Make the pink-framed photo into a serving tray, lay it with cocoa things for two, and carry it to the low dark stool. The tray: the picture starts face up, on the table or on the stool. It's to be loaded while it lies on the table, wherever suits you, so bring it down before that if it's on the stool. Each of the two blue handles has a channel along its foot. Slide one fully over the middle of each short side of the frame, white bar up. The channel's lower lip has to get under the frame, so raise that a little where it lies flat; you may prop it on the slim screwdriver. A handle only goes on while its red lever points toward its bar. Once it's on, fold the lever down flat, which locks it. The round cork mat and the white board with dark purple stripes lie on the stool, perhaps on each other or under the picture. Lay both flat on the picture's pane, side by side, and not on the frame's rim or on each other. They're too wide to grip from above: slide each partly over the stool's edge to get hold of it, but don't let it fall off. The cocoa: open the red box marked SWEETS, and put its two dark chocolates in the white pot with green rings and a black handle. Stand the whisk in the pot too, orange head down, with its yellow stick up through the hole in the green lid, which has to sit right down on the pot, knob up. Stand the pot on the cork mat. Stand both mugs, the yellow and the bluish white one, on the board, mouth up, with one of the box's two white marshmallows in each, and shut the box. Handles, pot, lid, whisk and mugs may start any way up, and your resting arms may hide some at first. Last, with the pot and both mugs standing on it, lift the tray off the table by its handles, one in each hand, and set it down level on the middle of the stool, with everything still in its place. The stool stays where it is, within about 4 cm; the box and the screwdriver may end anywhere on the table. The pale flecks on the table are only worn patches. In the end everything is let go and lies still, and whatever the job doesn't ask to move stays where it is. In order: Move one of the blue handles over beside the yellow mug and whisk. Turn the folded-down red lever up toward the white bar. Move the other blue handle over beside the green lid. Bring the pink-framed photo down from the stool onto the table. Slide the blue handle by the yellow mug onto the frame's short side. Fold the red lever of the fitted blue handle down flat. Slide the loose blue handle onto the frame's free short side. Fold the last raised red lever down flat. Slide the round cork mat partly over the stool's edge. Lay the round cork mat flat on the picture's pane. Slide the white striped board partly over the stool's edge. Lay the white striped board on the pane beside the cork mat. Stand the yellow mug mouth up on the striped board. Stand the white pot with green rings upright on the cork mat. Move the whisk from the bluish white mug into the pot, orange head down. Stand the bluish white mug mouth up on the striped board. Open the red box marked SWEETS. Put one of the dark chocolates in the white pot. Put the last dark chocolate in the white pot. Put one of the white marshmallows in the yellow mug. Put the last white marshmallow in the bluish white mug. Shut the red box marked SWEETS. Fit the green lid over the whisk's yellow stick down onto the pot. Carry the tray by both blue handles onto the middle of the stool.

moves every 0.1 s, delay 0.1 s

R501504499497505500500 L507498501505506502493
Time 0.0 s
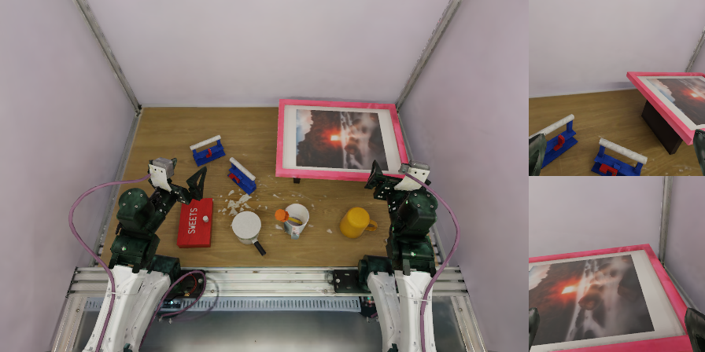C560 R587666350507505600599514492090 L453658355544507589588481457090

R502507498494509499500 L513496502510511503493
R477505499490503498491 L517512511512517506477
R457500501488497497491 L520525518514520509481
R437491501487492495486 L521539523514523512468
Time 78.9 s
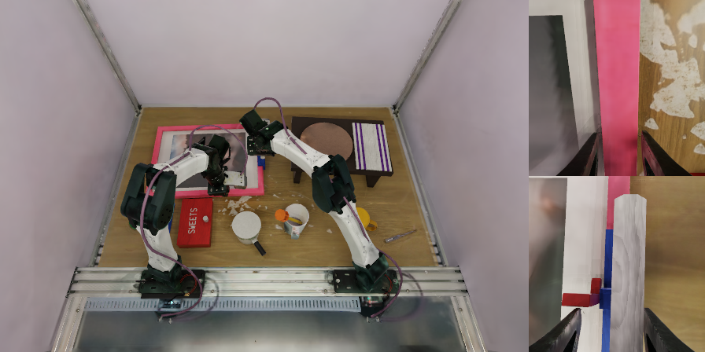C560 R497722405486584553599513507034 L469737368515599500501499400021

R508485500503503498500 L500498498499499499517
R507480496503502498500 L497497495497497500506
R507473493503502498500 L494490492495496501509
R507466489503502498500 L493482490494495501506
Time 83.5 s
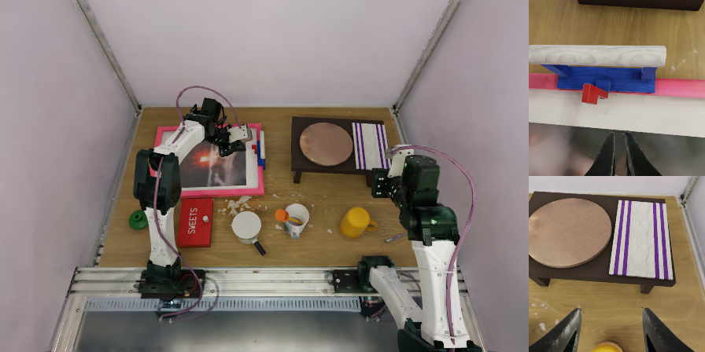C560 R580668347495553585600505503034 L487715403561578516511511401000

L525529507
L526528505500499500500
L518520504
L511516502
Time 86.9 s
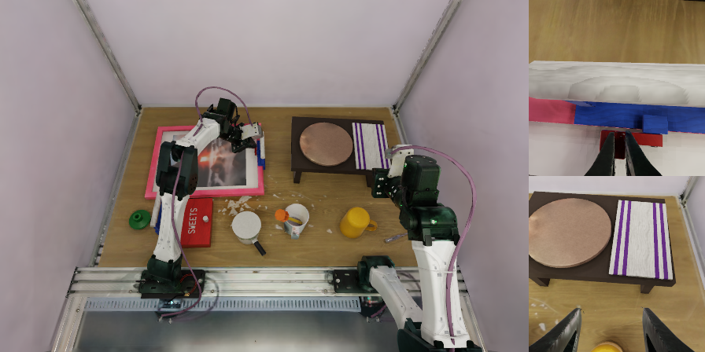C560 R580668347495553585600505503034 L496728416562577513510509401000

L492510500498498504500
L492510500498498504500
L492510500498498504500
L492510500499498504500
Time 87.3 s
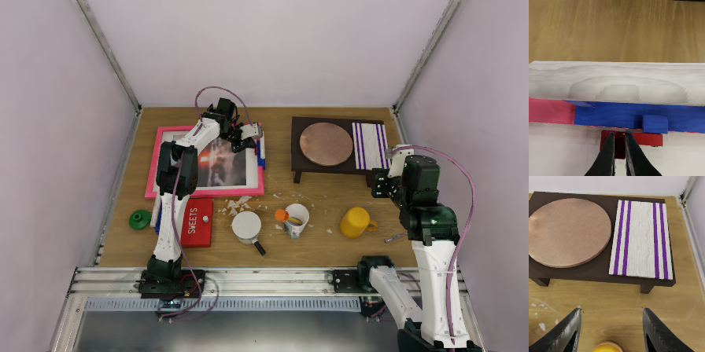C560 R580668347495553585600505503034 L496728416563577513510509401000

L492510500499498504500
L492510500499498504500
L492510500499498504500
L492510500498498504500
L492510500498497504500
L493507500498498503500
L493505500498498503500
L493496499499498502500
L493488498499499502500
L486475498500499501500
L479462499502498501500
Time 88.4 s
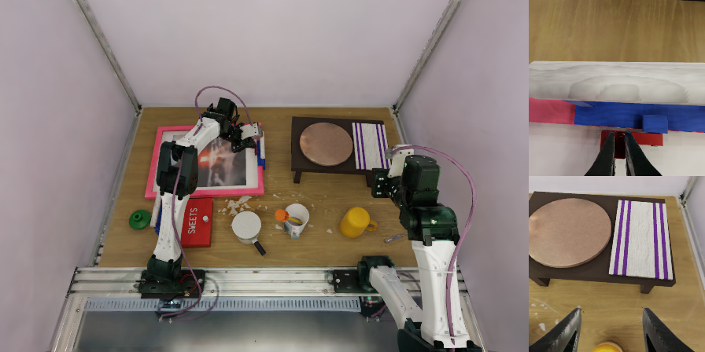C560 R580668347495553585600505503034 L495728416561578513510508401000

L479457502504497500500
L486449506507497499500
L491445503510492501514
L491441499512487503506
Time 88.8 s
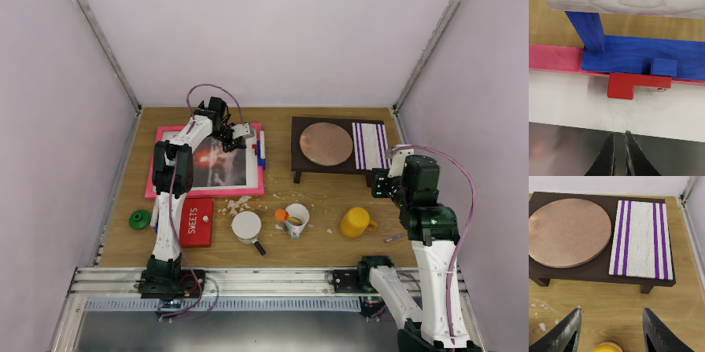C560 R580668347495553585600505503034 L485729417555582513516505401001

L479444475509477510507
L467446458508468514500
L459449443507461519506
L456452440509457521500
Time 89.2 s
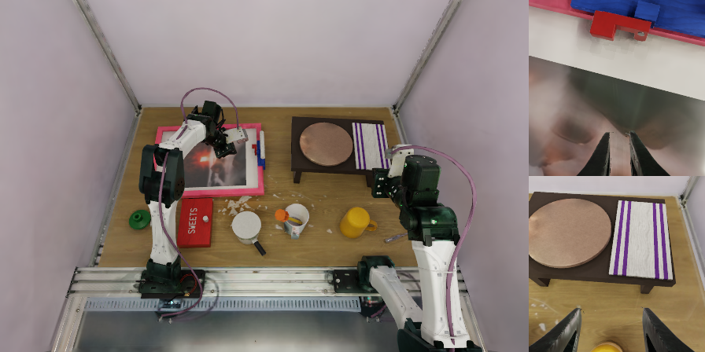C560 R580668347495553585600505503034 L472726403534592520537507407007

L453457441509455523507
L449464439509453524505
L446469436508452525508
L444472430507451525505
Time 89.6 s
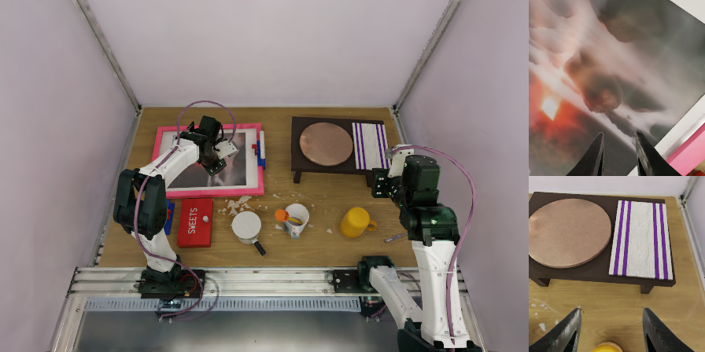C560 R580668347495553585600505503034 L459721387502596529562521424014

L443473427506451526508
L442473426507451526505
L441474425507452526508
L441475423507453527505
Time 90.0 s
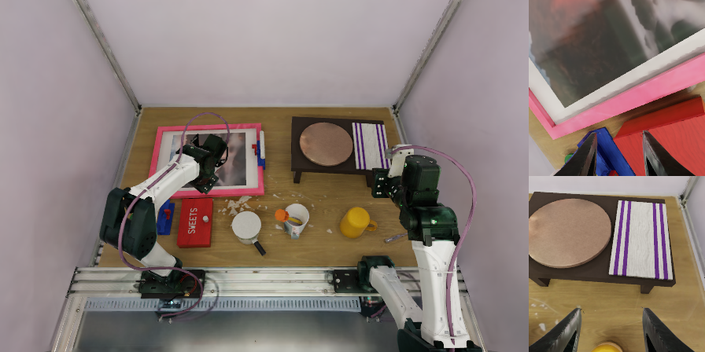C560 R580668347495553585600505503034 L442718367465591522579541454023

L445476428507457526508
L449478433507462525505
L460480448507471519505
L470483460506479514500
